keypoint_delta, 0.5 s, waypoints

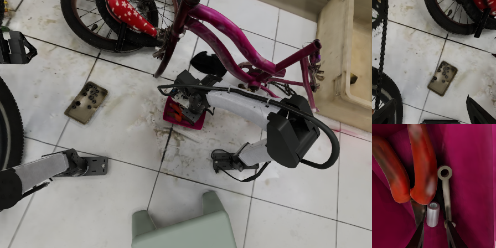R 119 682 201, 1 100 -1, 57 0 82, 27. L -364 402 257, -2 88 48, 100 0 5, 92. Camera 721, 13 97 22, 99 -13 0

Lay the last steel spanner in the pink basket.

R500418504479500524478499514 L500500500500500500500500500
